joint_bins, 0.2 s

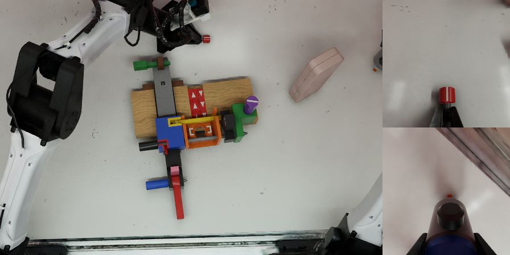R joints -22 133 120 -78 -1 26, 415 -476 80, -1 1 -100, -76 -65 0, 50. L joints -26 152 124 -33 45 50, 483 -57 14, 0 -79 -62, -100 -3 3, 7. Camera 0 0 854, 31 -5 -95, -3 -100 4

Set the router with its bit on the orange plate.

128 128 128 128 128 128 19 126 119 123 132 125 127 2
